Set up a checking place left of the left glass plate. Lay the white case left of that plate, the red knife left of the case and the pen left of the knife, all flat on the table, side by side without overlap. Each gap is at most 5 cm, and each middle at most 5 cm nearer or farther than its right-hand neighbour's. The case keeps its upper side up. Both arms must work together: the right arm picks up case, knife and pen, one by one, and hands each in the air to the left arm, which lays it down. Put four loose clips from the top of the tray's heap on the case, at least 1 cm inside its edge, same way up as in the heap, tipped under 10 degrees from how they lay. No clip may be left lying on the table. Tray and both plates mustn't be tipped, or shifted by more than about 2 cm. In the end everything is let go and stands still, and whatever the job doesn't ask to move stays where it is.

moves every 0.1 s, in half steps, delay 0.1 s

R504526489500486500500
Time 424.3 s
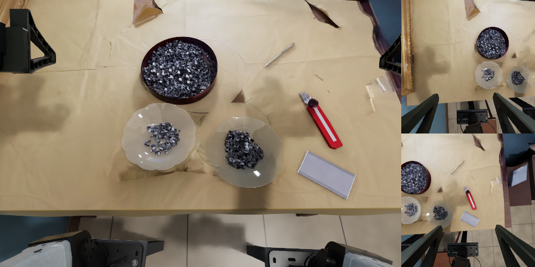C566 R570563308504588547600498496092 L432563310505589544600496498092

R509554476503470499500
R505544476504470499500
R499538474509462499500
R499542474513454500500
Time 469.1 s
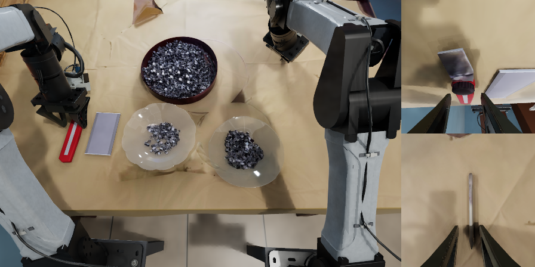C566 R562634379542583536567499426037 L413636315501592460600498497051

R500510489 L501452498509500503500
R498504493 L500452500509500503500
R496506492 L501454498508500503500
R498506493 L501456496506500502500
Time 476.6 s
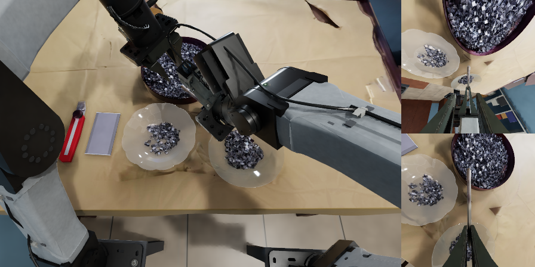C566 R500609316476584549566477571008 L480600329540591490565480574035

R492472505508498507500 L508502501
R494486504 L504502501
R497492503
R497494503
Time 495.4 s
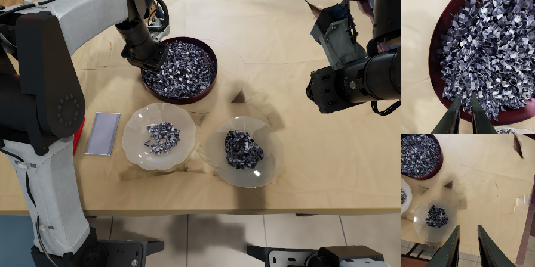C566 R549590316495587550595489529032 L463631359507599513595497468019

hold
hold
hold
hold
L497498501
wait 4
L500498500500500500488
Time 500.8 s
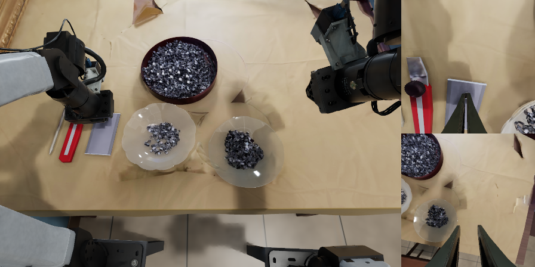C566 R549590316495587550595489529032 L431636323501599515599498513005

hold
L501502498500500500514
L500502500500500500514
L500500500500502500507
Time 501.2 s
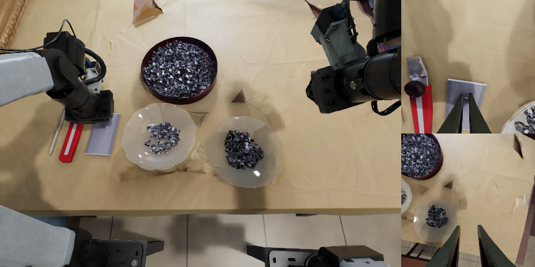C566 R549590316495587550595489529032 L431636323501599515599498513015

hold
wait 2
L502474490
L504452478
L508416490504506501500
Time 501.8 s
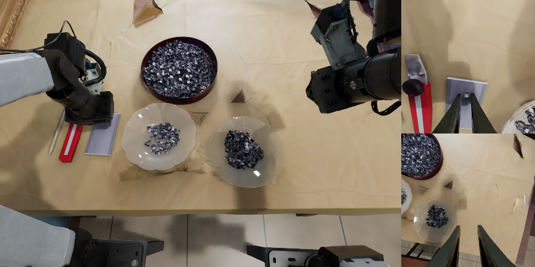C566 R549590316495587550595489529032 L431636320501599510599498513018

L509386516510512502500
L529402555516518502500
L551428576519524501500
L561456565513524500500
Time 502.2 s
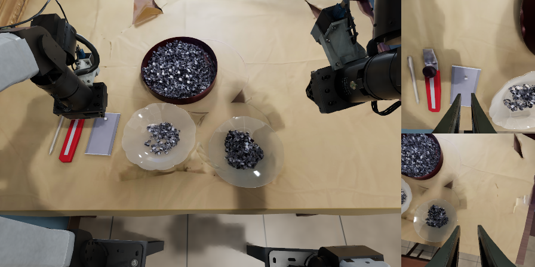C566 R549590316495587550595489529032 L434624323501599513600498508018

L568478559504524499500
L568486559503522499500
L571486562503522499500
L573482563504522499500
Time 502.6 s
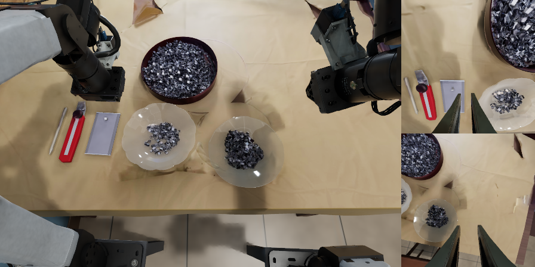C566 R549590316495587550595489529032 L442623331502599513600498498018

L577482564504524499500
L573484561504522499500
L575484562504524499500
L570484558504522499500
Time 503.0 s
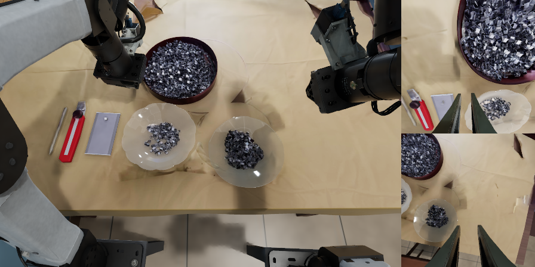C566 R549590316495587550595489529032 L453623341504599513599498487018

L567484555505522498500
L555486541505518498500
L543494533503516499500
L536502528503516499500
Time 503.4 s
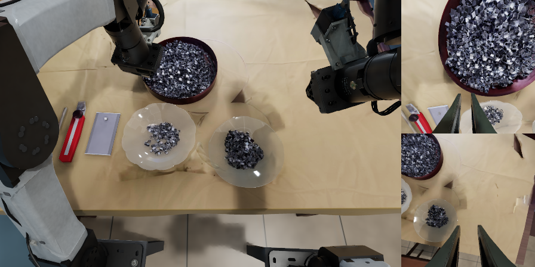C566 R549590316495587550595489529032 L461623348505599513598498479018

L533506525503514499500
L532504522503514499500
L532498522505514498500
L530496522505512498500
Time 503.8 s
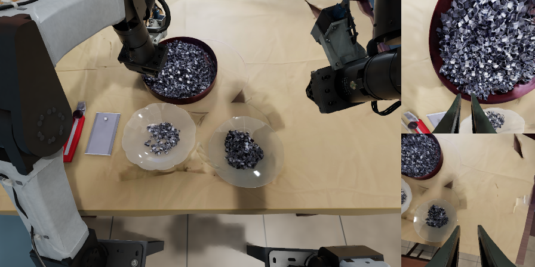C566 R549590316495587550595489529032 L463626351504599511597499475018

L530496522505512498500
L532498524506512496500
L530496522506512496500
L528492517506510496500
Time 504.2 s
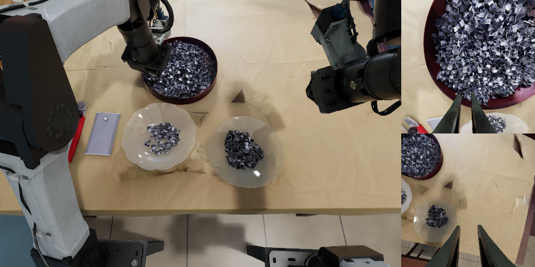C566 R549590316495587550595489529032 L464628353504599511596499472018

L527488514506508496500
L525486513506508496500
L525486513506508496500
L525486513506506496500
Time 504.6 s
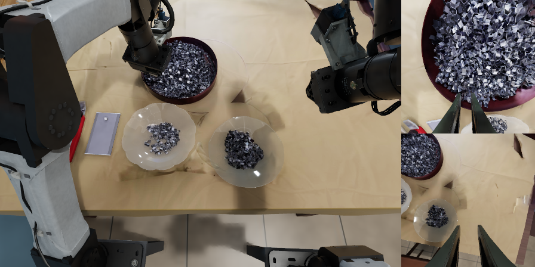C566 R549590316495587550595489529032 L465628353505599512596499471018

L520490509503506497500
L513496505
L504500501
hold
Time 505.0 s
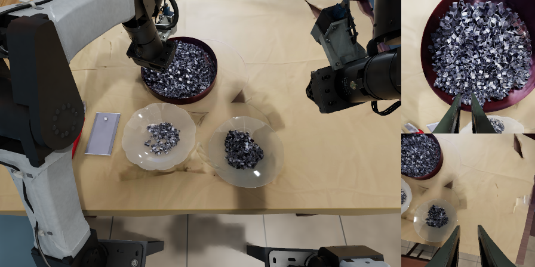C566 R549590316495587550595489529032 L468626355507599514595498468018

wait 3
L499508502
L501516504
L501520504
L502514505
L502512507
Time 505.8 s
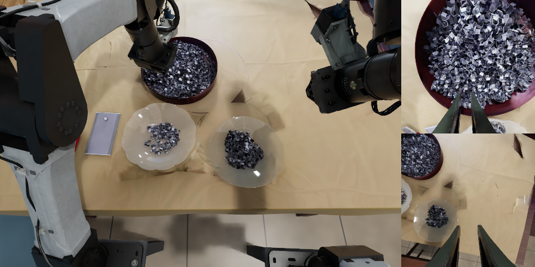C566 R549590316495587550595489529032 L468629355507599513595498468018

L502514507
L501518509
L502516507
L501510504
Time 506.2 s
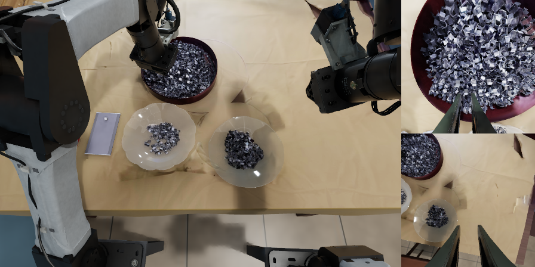C566 R549590316495587550595489529032 L468631356507599513595498468018

L501504503
hold
hold
hold
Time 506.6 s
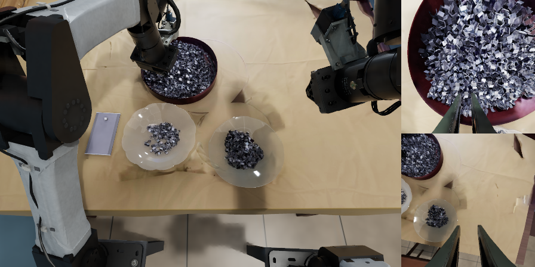C566 R549590316495587550595489529032 L468632357507599513595498468018

hold
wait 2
L499500497
L499498497
L499498497500500500489
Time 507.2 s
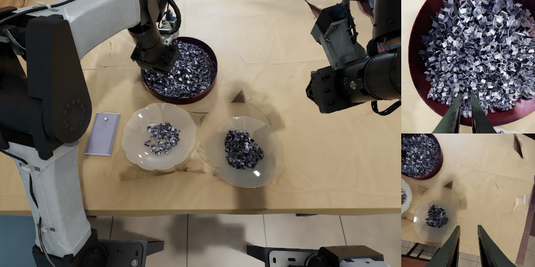C566 R549590316495587550595489529032 L468631357507599514595498467018

L498498499500500500489
hold
hold
hold
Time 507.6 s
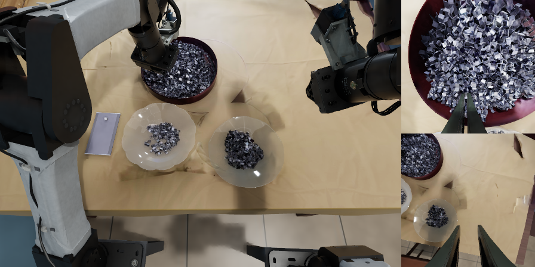C566 R549590316495587550595489529032 L468631357507599513595498467006

hold
L497482490
L495464483
L490450475
L487434472
L470434461507498498500
L449444447507496498500
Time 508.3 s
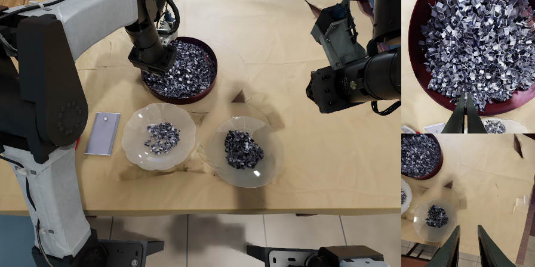C566 R549590316495587550595489529032 L468628353506599511595498467006

L440458444504494499500
L431470445504484499500
L431478443504478499500
L433482439504474499500
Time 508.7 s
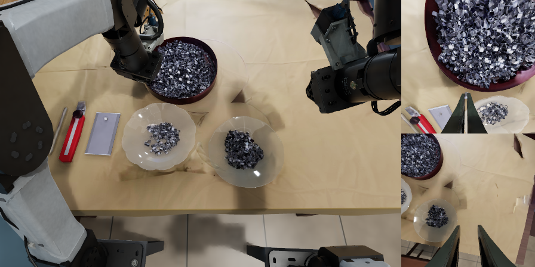C566 R549590316495587550595489529032 L459625343506599511596498471006

L431482438507470498500
L429484438506466500500
L429484438504466499500
L431486438504466499500
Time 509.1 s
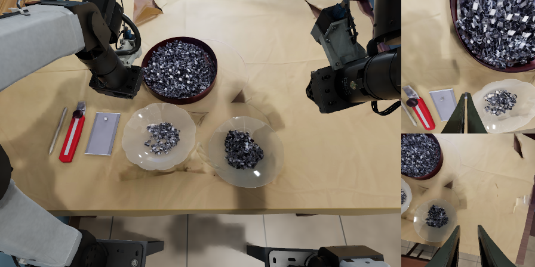C566 R549590316495587550595489529032 L449625332505599512599497484006

L431490438506466502500
L434490437506466502500
L433498439506466502500
L434506442503468503500
